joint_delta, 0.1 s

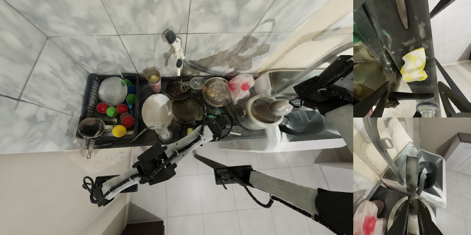R joints -24 91 74 -24 38 27, 352 -583 315, 29 -81 -51, -94 -34 1, 16. L joints -63 153 133 -70 -3 44, 236 -136 42, 4 3 -100, -95 30 -3, 94. Camera 172 10 666, 27 -5 -96, -6 -100 3

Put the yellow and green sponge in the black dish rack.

R503516419594499507484 L501540522506500497501
